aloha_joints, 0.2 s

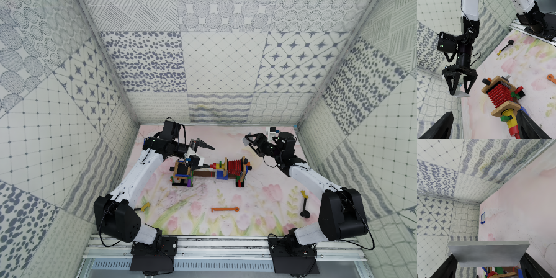R joints 8 88 55 12 -35 59, 429 -138 233, 67 69 -28, 4 -41 -91, 69. L joints -17 85 82 -50 65 100, 279 67 317, -5 -95 -32, -67 27 -69, 73. Camera -95 65 906, 62 1 -78, 1 -100 0
[-0.291, 1.485, 1.426, -0.881, 1.137, 1.745, 0.84, 0.140, 1.527, 0.958, 0.216, -0.616, 1.035, 0.79]

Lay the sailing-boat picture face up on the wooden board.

[-0.305, 1.454, 1.422, -0.842, 1.166, 1.760, 0.84, 0.216, 1.515, 0.937, 0.576, -0.862, 0.952, 0.32]
